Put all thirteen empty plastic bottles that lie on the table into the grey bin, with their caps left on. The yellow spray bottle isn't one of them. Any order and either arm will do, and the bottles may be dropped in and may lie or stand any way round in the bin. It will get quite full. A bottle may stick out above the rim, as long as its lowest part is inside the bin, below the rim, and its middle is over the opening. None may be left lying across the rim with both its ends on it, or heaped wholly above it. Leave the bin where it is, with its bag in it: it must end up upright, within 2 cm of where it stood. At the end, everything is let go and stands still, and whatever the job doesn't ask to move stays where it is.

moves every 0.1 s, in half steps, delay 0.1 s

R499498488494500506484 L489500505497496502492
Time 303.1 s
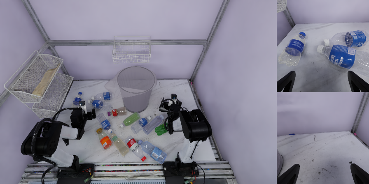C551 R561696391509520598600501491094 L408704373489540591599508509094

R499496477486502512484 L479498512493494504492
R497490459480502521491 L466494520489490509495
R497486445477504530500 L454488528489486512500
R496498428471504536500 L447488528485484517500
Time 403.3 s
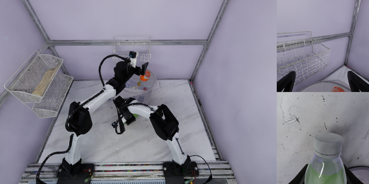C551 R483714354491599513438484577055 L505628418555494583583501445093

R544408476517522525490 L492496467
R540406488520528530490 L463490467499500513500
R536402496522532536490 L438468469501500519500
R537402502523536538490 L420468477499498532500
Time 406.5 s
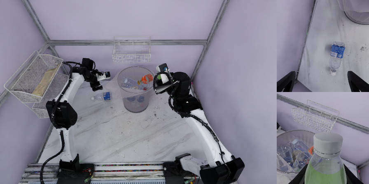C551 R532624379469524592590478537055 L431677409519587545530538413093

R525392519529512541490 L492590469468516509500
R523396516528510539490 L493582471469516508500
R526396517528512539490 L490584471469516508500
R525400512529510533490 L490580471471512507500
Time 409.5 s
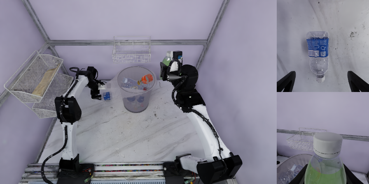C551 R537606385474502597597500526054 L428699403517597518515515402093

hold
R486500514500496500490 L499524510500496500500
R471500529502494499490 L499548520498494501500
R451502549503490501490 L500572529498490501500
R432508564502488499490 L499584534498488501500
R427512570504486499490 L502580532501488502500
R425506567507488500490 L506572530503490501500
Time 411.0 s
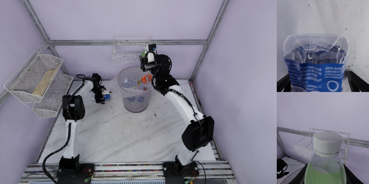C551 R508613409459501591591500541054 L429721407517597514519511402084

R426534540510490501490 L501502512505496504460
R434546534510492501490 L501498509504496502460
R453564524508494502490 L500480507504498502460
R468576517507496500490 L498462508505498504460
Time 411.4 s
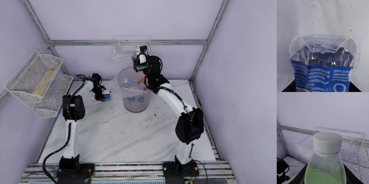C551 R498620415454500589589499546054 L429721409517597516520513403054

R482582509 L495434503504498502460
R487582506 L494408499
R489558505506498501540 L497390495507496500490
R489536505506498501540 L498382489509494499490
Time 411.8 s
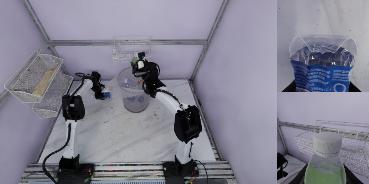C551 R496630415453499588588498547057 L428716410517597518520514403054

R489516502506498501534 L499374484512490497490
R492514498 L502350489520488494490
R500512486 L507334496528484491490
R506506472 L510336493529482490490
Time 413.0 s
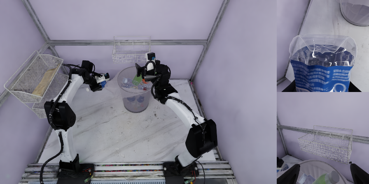C551 R510619401458498591591498542093 L432676404520588543543531415054

R579532460475514495500 L537356490541484475490
R579534460475514495500 L537356487541486475490
R577536461474516498500 L538356484540486473490
R577542461473516496500 L538356482542488472490
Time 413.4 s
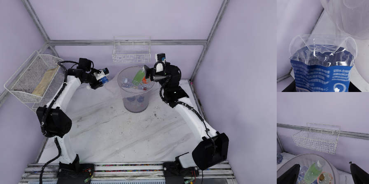C551 R523617394465504593594499535093 L436663402524580555553537423054

R578546462473516496500 L541358478541488471490
R578548462473516496500 L544360476541488471490
R577548463474516498500 L547362473541490468490
R572548464474516498500 L549362472543490467490
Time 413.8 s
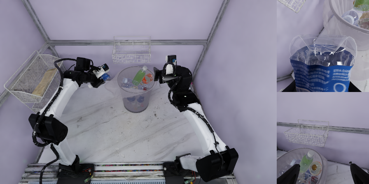C551 R536617388474511596597500526093 L443651398529571565561539431054

R566550466476514499500 L548364471543488464490
R562550466476514499500 L549362470545488463490
R550550471476512499500 L549360470544488458490
R544548476478510500500 L548358468545488456490
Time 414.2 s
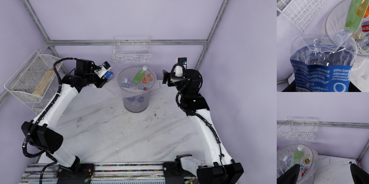C551 R548617382484517597599501516093 L451642392536559572568537437054

R532546483481506501500 L547358466545488448490
R523542487484504501500 L547358462546490446490
R510538493487502502500 L546356460545490441490
R501536497487498502500 L541354461544492440490
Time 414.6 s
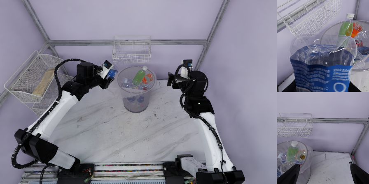C551 R554619378489521597599501511093 L461634387543544579576529442054

R498534501489498502500 L526368471539492450490
R499532503489498502500 L518372473537492451490
R498528504492498503500 L514378474534494453490
R498528504492498503500 L513386470532494455490
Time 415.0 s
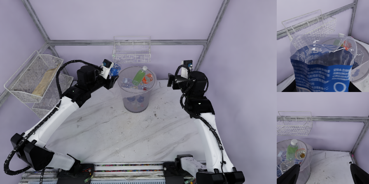C551 R554620378490523597599501510093 L468626383548528583582518446054

R498526504492498503500 L506392472531496463490
R498520504 L500394471530496466490
R499510503 L496396472529496468490
R499506503 L497400471529496468490
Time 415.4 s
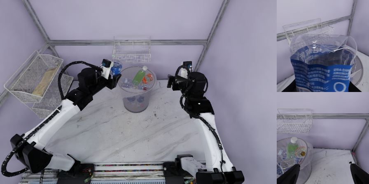C551 R554623378489526596599502511093 L471623382551519584584510447054

R499506503 L497402471529496471490
R499506503 L496404472527496472490
R499504503 L493404471527496472490
L492404469527496472490
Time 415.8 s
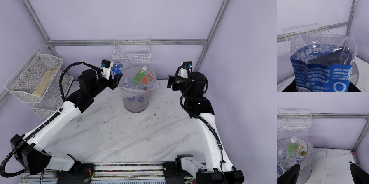C551 R554623378488526596599503511093 L473620381552513585585505448054

L490408471527498475490
L487412473526498478490
L484416477524496482490
L484418477522496483490
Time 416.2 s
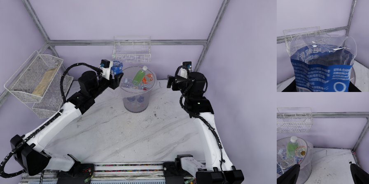C551 R554624378488527596599503511093 L474619380552508585585501448054

L484420477522496486490
L484420477522498486490
L486428478520498487490
L490446485515498490490
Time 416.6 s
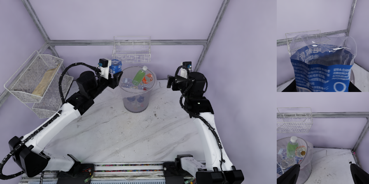C551 R554624378488527596599503511093 L473614378551503586586501449054

L496470493508500494490
L501492502
L502502503
L502502503
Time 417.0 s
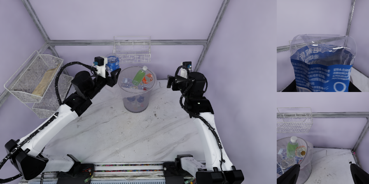C551 R554624378488527596599503511093 L472608376551496586586500449054

L501502504
L501502504
L501506504
L503510505
L505512504
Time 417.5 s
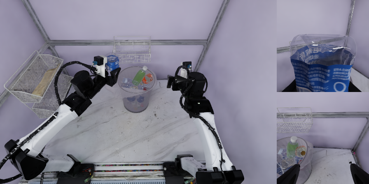C551 R554624378488527596599503511093 L472607376551495586586500449054

L505512504
L502510503
L501508502
L500506500
L502504499
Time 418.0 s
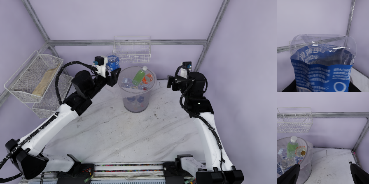C551 R554624378488527596599503511093 L472608377551495586586500449054

L502504499
L502504499
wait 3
L515504512
L528506524
L547510541500502500490
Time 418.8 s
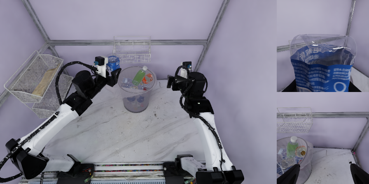C551 R554624378488527596599503511093 L473609378551497586586500449054

L558508548502504499490
L559504549504504495490
L558496548506502494490
L558494543507502493490
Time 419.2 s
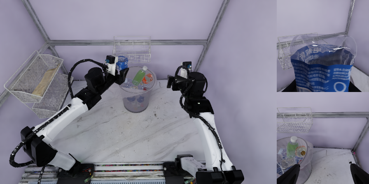C551 R554624378488527596599503511093 L483615386554502584584500446054

L558494541509502492490
L557500539509502492490
L557506539509502492490
L552516535507500493490
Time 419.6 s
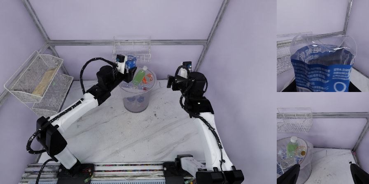C551 R554623378488526596599503511093 L494619393557502582582499443054

L547524531507500493490
L530536521509498492490
L516544513509498492490
L503544505509496492490
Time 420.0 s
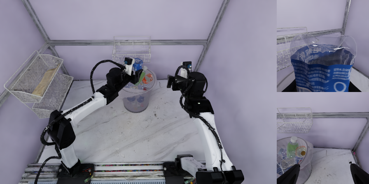C551 R554623378488526596599503511093 L501627397559502581581499441054

L498548501507496493490
L498530501507496493540
L498512501507496496540
L496496501507496496534
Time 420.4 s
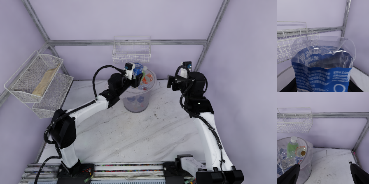C551 R554623378488526596599503511093 L501634397558500581581499442075

L495494496505496497500
L487488484
L478482471
L460458457499496498500
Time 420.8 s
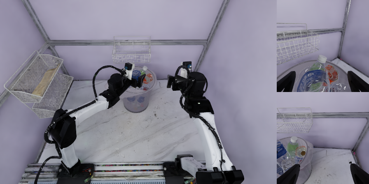C551 R554623378488526596599503511093 L501634397558499581581499442093

L441424443499494498500
L422394437494494499500
L412392436491492501500
L406408442486490504500
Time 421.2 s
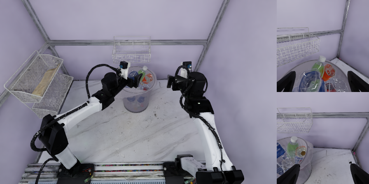C551 R554623378488526596599503511093 L495624389558500582582498442093

L404418449483488507500
L407432451479488509500
L412440451478490507500
L422454456478490507500
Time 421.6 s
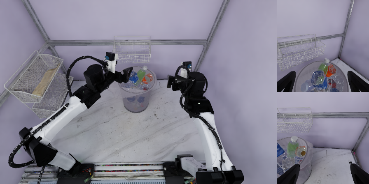C551 R554623378488526596599503511093 L482608382554504584584496446093

L432466459478492507500
L449482467481494508500
L460492472483496507500
L471502478487496506500
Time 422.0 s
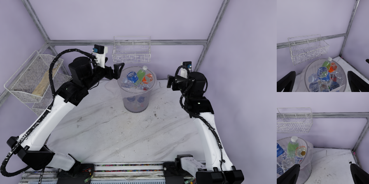C551 R554623378488526596599503511093 L473600377550511586586494450093

L480502484492498503500
L485498488
L485492488
L486488490
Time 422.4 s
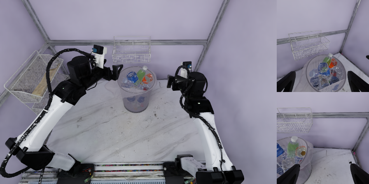C551 R554623378488526596599503511093 L472601376550516585587493451093

L484486491
L486486490
L490488492
L497494495
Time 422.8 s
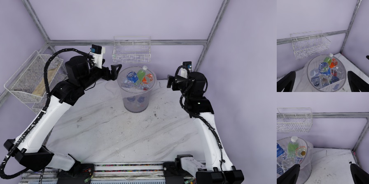C551 R554623378488526596599503511093 L470600375549515586587493451093

hold
L502506503
L503506505
L503506505
L502506503
L502506503
L502506503
L502506503
L502506503
L502506503
L502506503
L502506503
L502506503
L502506503
L502506503
L502504503
L502504503
hold
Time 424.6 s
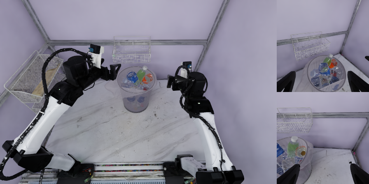C551 R554623378488526596599503511093 L470599375549515586587493451093

hold
hold
hold
hold
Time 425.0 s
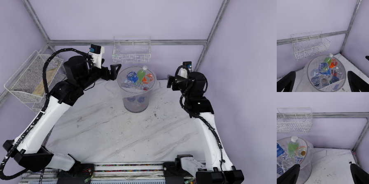C551 R554623378488526596599503511093 L470600375549515586587493451093

hold
hold
hold
hold
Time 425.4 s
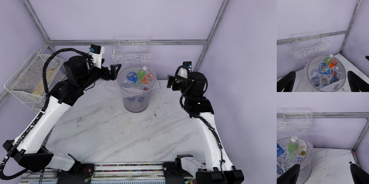C551 R554623378488526596599503511093 L470600375549515586587493451093

done
